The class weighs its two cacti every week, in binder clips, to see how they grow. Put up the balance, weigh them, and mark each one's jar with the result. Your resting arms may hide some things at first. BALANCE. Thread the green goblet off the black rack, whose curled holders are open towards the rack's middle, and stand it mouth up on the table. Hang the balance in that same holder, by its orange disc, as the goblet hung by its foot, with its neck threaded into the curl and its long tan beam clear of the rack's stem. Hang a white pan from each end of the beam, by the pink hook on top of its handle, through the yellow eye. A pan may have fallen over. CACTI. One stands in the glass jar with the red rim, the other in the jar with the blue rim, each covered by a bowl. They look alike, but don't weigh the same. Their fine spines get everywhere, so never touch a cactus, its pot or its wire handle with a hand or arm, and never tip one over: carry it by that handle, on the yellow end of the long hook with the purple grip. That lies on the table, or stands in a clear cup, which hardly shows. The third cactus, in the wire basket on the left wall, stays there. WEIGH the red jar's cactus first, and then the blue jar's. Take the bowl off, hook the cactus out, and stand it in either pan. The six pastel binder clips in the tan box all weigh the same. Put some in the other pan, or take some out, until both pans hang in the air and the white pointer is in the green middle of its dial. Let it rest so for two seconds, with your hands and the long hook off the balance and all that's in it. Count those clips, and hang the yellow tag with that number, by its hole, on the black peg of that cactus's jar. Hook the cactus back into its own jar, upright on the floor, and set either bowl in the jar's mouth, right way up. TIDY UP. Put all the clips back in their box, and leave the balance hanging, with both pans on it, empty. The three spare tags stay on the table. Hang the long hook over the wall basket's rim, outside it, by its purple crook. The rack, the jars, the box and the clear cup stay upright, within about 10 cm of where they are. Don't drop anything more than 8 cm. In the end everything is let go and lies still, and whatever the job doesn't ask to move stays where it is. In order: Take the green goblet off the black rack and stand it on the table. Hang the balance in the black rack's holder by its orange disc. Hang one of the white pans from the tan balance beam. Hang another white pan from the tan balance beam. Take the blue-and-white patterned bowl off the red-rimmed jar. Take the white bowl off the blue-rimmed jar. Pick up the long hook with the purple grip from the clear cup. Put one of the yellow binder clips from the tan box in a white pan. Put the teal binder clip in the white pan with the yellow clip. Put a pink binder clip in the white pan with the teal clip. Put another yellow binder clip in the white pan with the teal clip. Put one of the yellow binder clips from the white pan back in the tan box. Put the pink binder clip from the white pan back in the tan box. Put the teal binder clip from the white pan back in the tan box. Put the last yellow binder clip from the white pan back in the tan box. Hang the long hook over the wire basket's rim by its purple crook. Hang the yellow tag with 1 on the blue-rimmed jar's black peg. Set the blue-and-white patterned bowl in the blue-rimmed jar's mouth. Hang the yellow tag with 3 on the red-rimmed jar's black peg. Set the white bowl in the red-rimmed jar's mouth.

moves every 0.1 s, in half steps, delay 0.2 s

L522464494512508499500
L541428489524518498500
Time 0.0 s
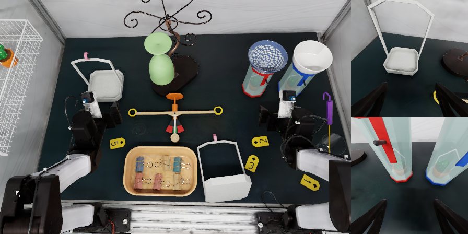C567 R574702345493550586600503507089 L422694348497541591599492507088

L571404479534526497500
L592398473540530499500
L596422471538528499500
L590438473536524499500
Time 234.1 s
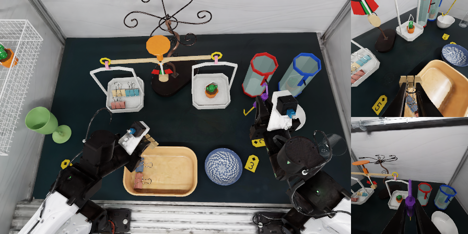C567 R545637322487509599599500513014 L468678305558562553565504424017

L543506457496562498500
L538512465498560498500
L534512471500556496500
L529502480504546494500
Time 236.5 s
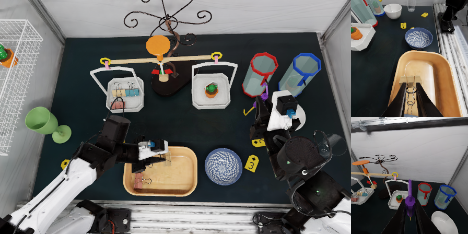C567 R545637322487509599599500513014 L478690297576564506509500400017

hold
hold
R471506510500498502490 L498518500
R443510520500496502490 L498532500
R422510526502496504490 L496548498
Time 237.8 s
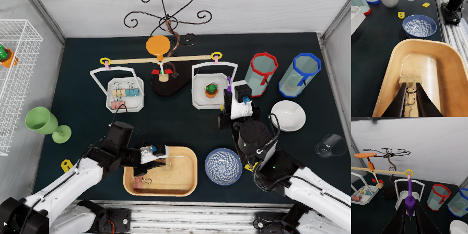C567 R524645334483513598598497518014 L477703296575566504509496400017

R488474553509498507490 L503500508508500497516
R485478547506496506490 L502500504506500498516
R488480531504496504490 L500502502504500500511
R491480519504496504490
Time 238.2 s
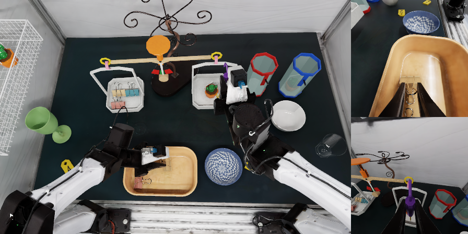C567 R524644343484511598599499516014 L477705296576565506509498400031

R495482508504496504490 L486494497
R496486506 L473482494
R498486506 L465464493
R498486506 L471454488
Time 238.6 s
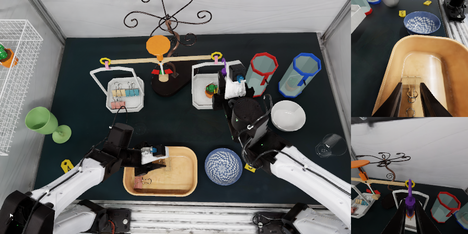C567 R523643345483511598598499517014 L476704297576565508510500401032

R498488506 L483458489
R498492504 L491462489496506500500
L495468486494504500500
L497466490494502500500
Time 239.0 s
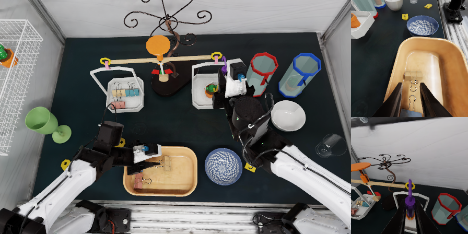C567 R523641345482509598598501518014 L472698297576565509510502401032

L499466492
L500468494
L500472494
L500472496
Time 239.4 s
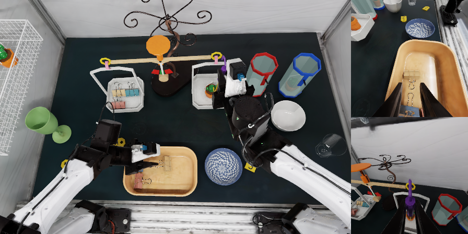C567 R522641345482509598598500518014 L472694296576565507509500400032

L500470498
L500474498
L500480498
L500484498
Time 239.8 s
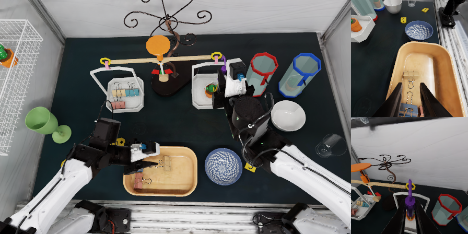C567 R522641345482509598598500518014 L472692296576565507509500400032

L500486498
L502484500
L502484500
L502486502
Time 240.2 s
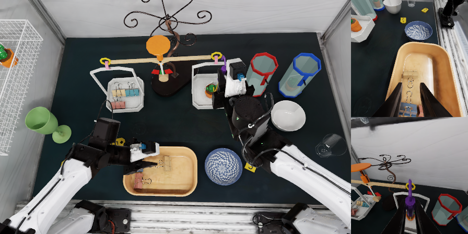C567 R522641345482509598598500518014 L471692296575565506509499400032

L500494500
L500498498
hold
hold
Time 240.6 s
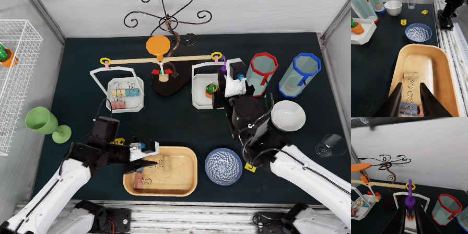C567 R522641345482509598598500518014 L472690296576565506509499400032

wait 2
R499500508
R497500516
R496500522
R494500523
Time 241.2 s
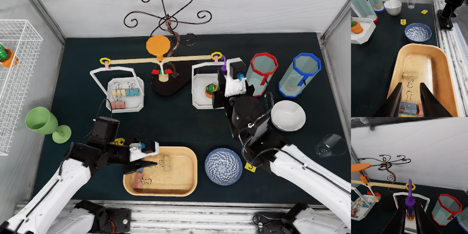C567 R522641346483509598598500517014 L472690296576565506509499400032

R495498514
R495496512
R495494512
R495494514
